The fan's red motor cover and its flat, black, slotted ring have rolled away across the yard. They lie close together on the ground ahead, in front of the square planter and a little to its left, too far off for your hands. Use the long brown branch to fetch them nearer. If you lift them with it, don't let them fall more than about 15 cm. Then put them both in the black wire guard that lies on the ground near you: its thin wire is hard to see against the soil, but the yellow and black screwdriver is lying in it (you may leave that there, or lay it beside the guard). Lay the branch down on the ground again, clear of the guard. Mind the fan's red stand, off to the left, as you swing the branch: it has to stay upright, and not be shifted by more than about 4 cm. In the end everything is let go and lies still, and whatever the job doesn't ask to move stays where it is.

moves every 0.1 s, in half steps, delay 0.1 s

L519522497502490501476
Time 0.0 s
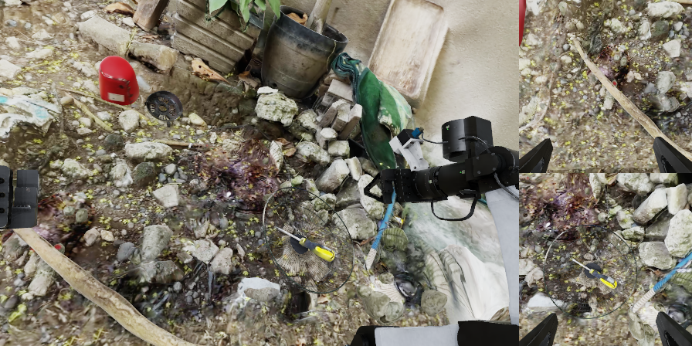C545 R610611354487588545596501527095 L446610304487588546595499530095

L539544494505482503476
L550554491507476504487
L548546492514466508500
L538540498518460509500
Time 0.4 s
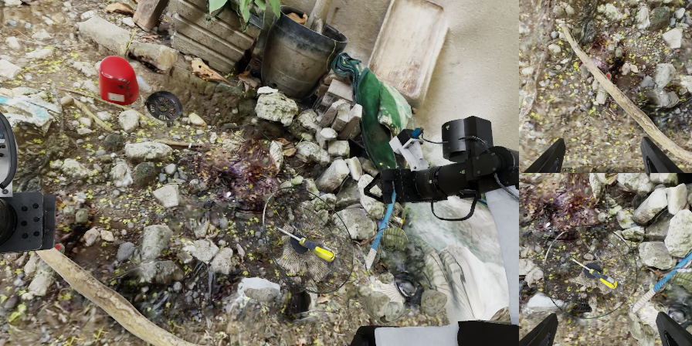C545 R610611354487588545596501527095 L456620301485588544594499533071

L533544501516458509500
L529546501516454509500
L529548501516452509500
L530546498517452507500
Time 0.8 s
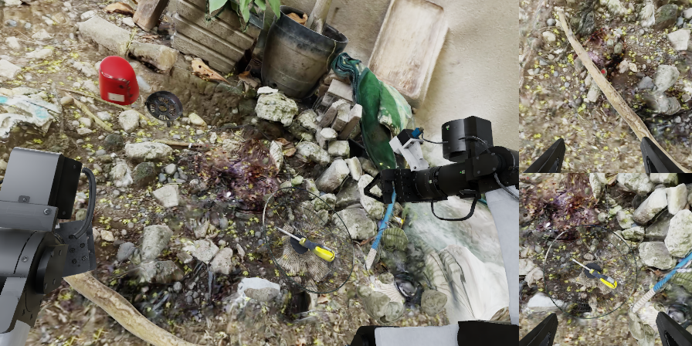C545 R610611354487588545596501527095 L466630300476586544590502544071

L530546496519450507500
L530546496519450507500
L531546494518450509500
L529550493518450509500
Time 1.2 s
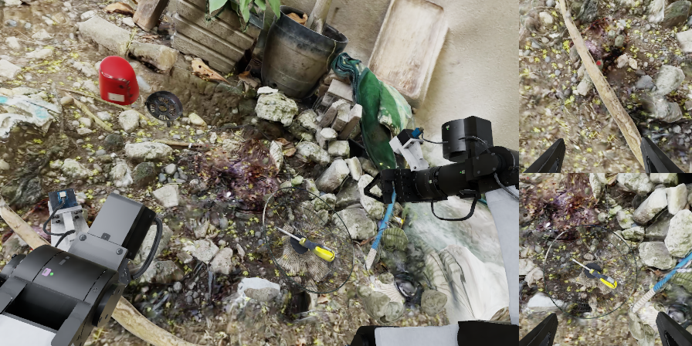C545 R610611354487588545596501527095 L475639299467584543582503557071

L529554491516450509500
L528554489516452509500
L530554489518452509500
L532554488518454511500
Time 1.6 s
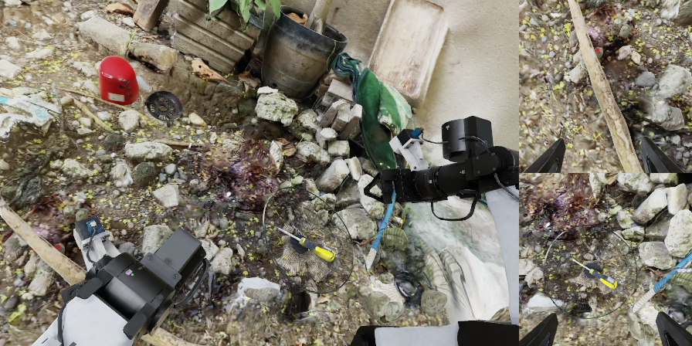C545 R610611354487588545596501527095 L484649297457581539571503570071

L528550487516456510500
L513532489514464510500
L505522489514468510500
L503516488512474509500
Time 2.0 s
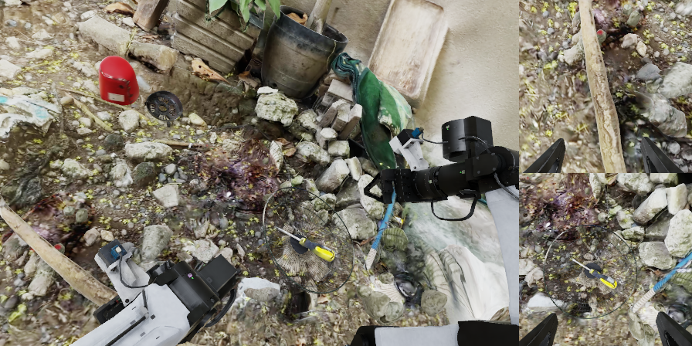C545 R610611354487588545596501527095 L490658297450579536559501581071

L505516489510478511500
L503512490507482512500
L500506492505484512500
L500500494505488512500
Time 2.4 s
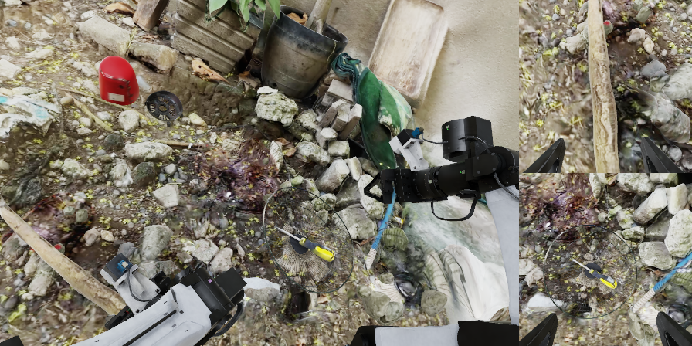C545 R610611354487588545596501527095 L494663296446577533552500585071

L497498495503490511500
L496498493503492511500
L496498493501492513500
L496498493501494513500
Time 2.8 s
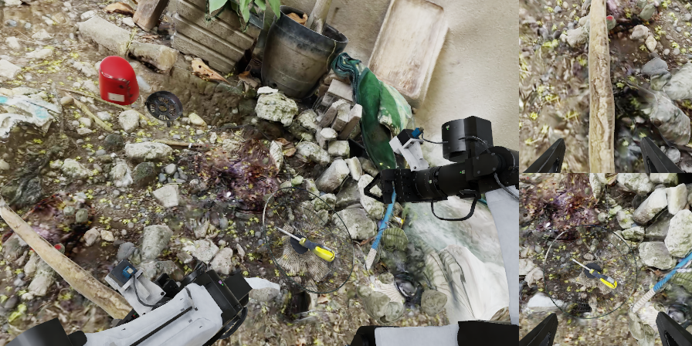C545 R610611354487588545596501527095 L496665295445577532548498588071

L491492494501494513500
L486490492499496512500
L486486492499498512500
L486486492499500512500
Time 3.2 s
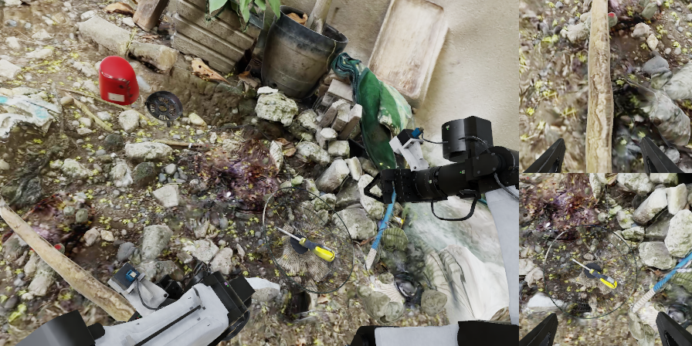C545 R610611354487588545596501527095 L496666295444577532546497589071

L486486492497500512500
L484486491496500514500
L484486491496500514500
L483486493496500514500
L484486491496500514500
L484486491496500514500
L484486491496500514500
L484486491496502514500
L484486491496502514500
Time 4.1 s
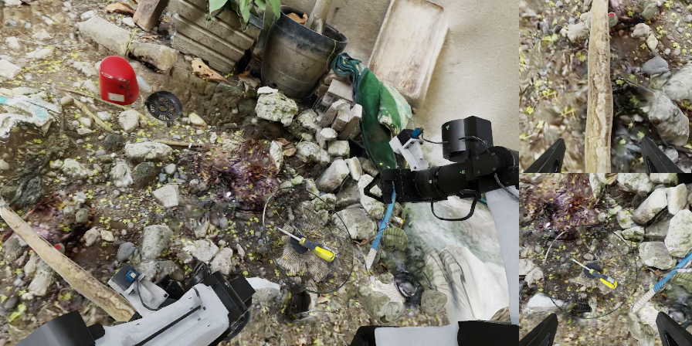C545 R610611354487588545596501527095 L497665295444576532546496589071

L484488491496502514500
L483488493497500512500
L485490494497500512500
L485512494497500512500
L485536494497500512500
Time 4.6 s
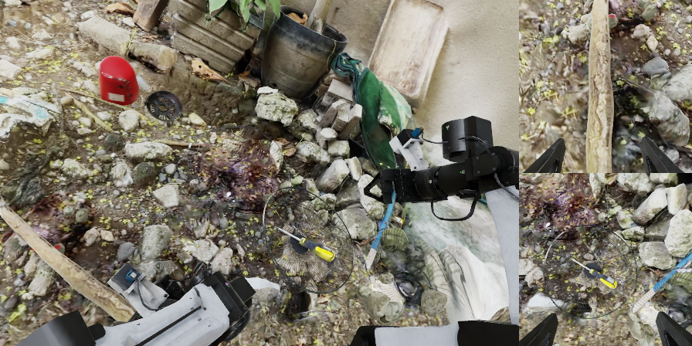C545 R610611354487588545596501527095 L496666295443576532546497589071

L485558494497500512500
L485570494497500510500
L488560497500502506500
L492548500
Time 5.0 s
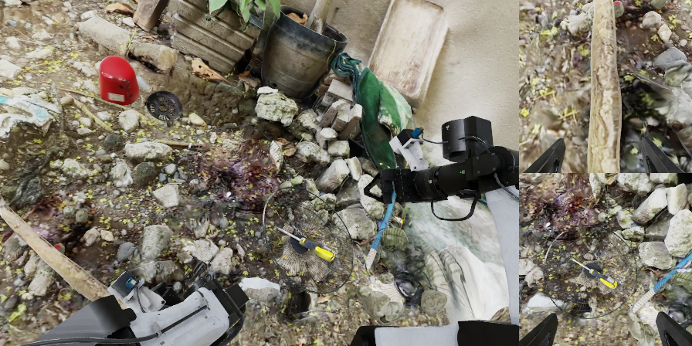C545 R610611354487588545596501527095 L495675294441575530546501589071

L494534500
L492526500
L490518497500500506500
L486512496500502508500
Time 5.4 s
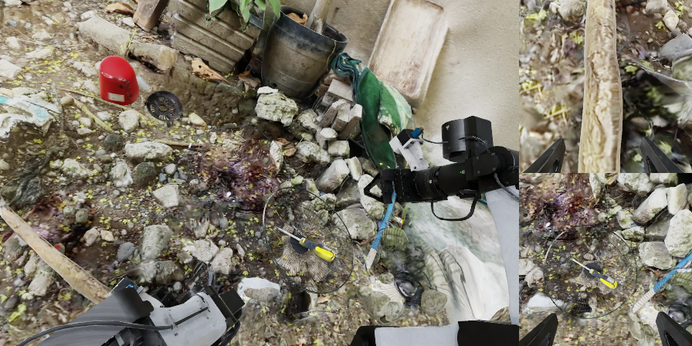C545 R610611354487588545596501527095 L496680295443576531546498589071

L485510494497502510500
L484508491497500510500
L484506491497500510500
L482504491497500510500
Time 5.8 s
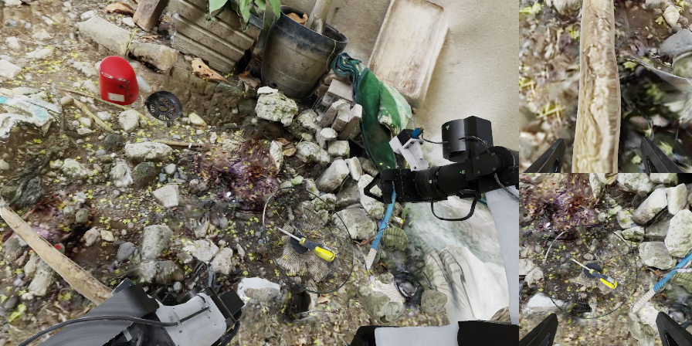C545 R610611354487588545596501527095 L497682296443576532546497589071

L482502491497502510460
L480500490497502510460
L480500489497502512460
L485498494500500508466
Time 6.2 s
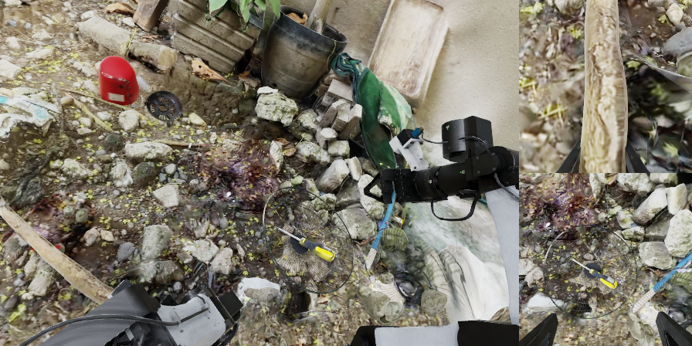C545 R610611354487588545596501527095 L496682295443576531546498589034

L485498494500500508467
L485498494500500508467
L480470499500504508490
L472440503500506508490
L470430504500506508490
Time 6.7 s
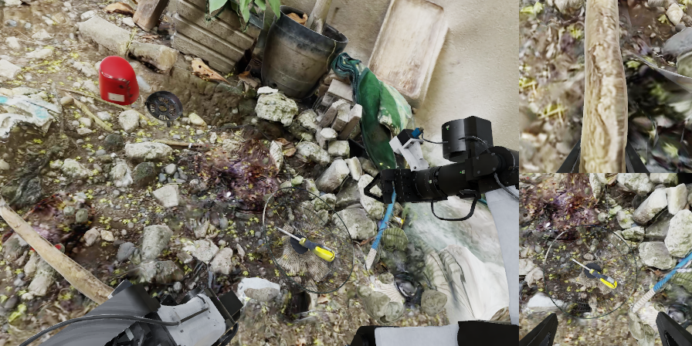C545 R610611354487588545596501527095 L496682295443576531546498589034

L462408517499512512490
L452396526499518520490
L453402529500520523490
L450398539502528523490
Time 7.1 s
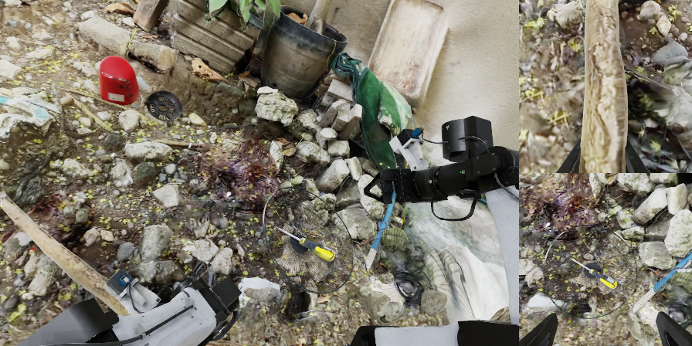C545 R610611354487588545596501526095 L494673297447579532549498587034

L448394548503534528490
L447396552505532528490
L447390560509534529490
L447386567511536530490
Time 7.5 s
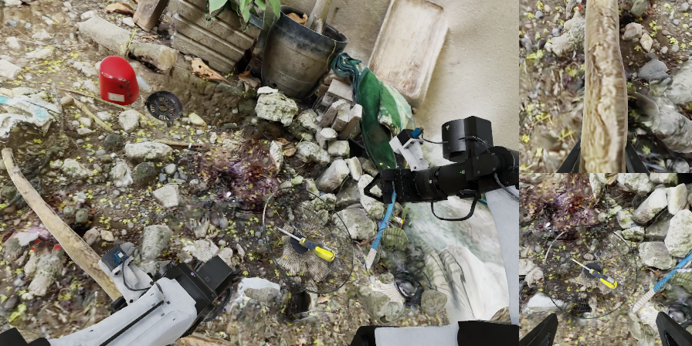C545 R610611354487588545596501526095 L490665301450579535561503579034

L451388566513534528490
L454382573516534527490
L457376577518536526490
L459380576521532522490
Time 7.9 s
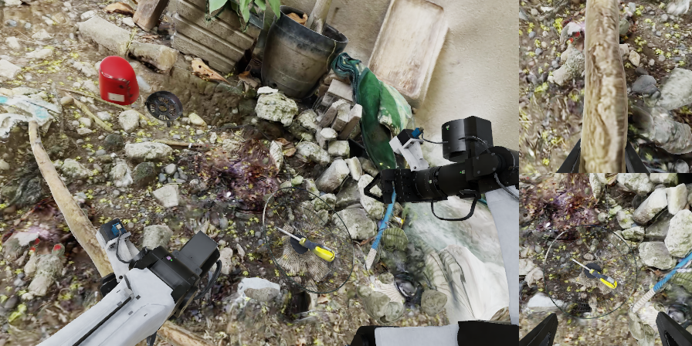C545 R610611354487588545596501526095 L484657307452579539573511568034

R484506512505496503462 L460376578524532519490
R471512523511490507462 L462372581524532517490
R464514528512488507479 L469378579526530513490
R453508537520484511500 L482394566528522510490
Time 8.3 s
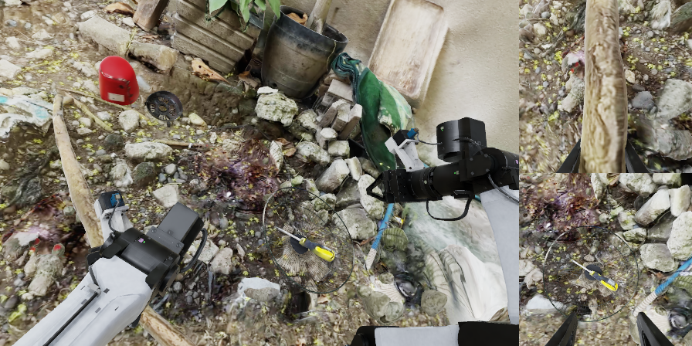C545 R608614356485588546596501529058 L477648313454577544581518555034

R443504545525482515500 L494410552530514506490
R435504549528480518500 L499422543531506502490
R432504554530478518500 L499424543533500501490
R431500558532478519500 L497422543535498499490
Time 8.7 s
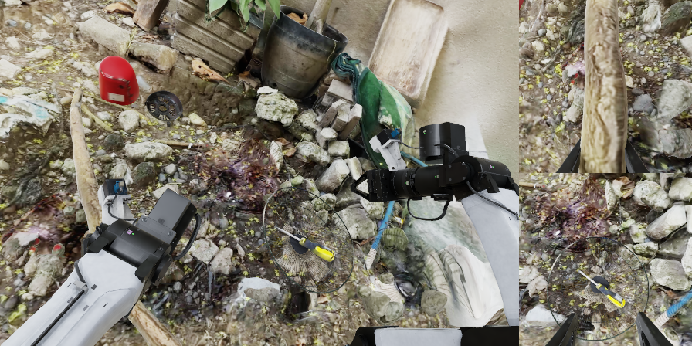C545 R600619362477583551593503537058 L477647314455577545585521548034

R431498558534478519500 L497422543535496499490
R429496558534478519500 L495422542536496497490
R429494558534476519500 L495422542538494498490
R428490560536476520500 L497422543538494498490
